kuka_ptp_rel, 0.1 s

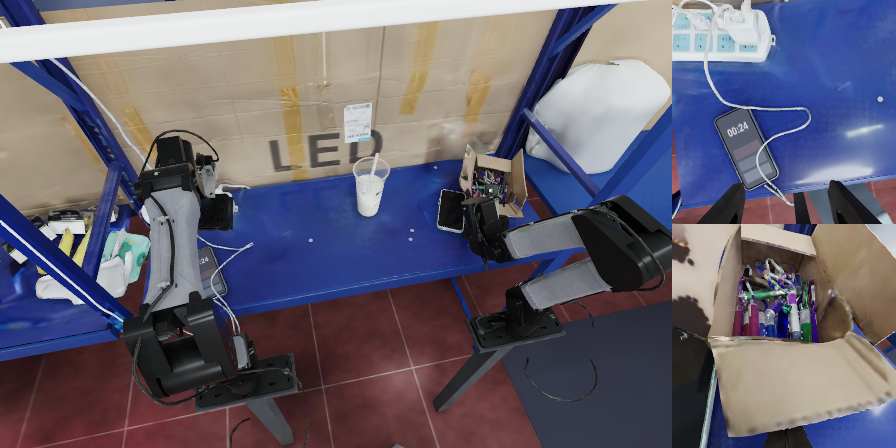R joints 14 73 13 18 46 18, 276 -357 51, 67 -56 -49, -52 -82 23, 0. L joints 5 69 71 -65 7 12, 278 321 212, 45 -6 -89, -14 -99 -1, 59. Camera -248 159 815, 61 -12 -79, -19 -98 -1

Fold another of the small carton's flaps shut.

R: PTP_REL {A1 -1.02, A2 -0.69, A3 2.13, A4 -2.18, A5 -0.84, A6 -0.92}
L: GRIP(59.3)
